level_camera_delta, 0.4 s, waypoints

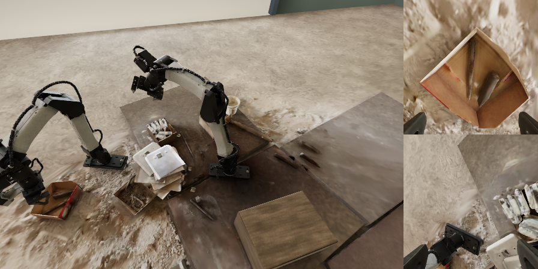R -272 593 770, -52 80 30, 85 52 10, 94. L -659 785 358, -9 99 -7, -67 -1 74, 93. Camera 887, 0 75 66, 100 0 0

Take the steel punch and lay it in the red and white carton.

done
